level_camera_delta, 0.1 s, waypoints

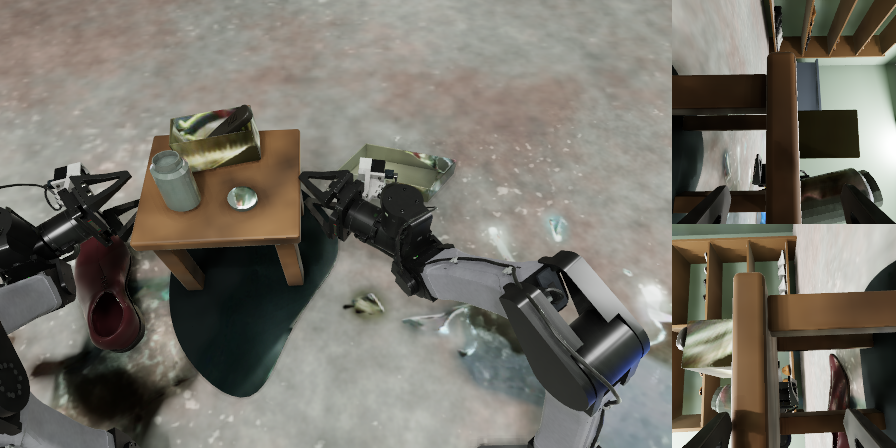R -59 606 412, -83 4 56, 2 100 -3, 74. L -351 579 398, 77 -2 64, -1 -100 -2, 74. Camera 803, -2 87 50, 100 2 0

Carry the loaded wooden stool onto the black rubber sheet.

R531481500504502502501 L467499512499493499501
